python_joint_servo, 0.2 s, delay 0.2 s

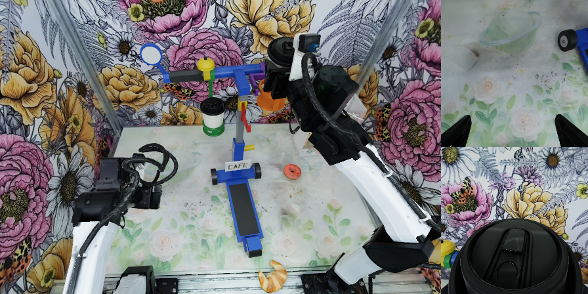R joints 38 92 117 -17 30 -5, 399 -100 570, 98 14 13, 14 -99 1, 80. L joints 2 54 66 -67 5 8, 234 296 236, 57 -8 -82, -14 -99 0, 94. Camera -109 72 860, 64 -2 -77, -3 -100 0
right.servo_j([0.658, 1.600, 2.045, -0.301, 0.516, -0.091])
right.gripper.move(0.080)
left.servo_j([0.028, 0.950, 1.146, -1.164, 0.088, 0.133])
left.gripper.move(0.094)

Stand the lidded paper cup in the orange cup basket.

right.servo_j([0.633, 1.646, 2.084, -0.300, 0.501, -0.071])
right.gripper.move(0.078)
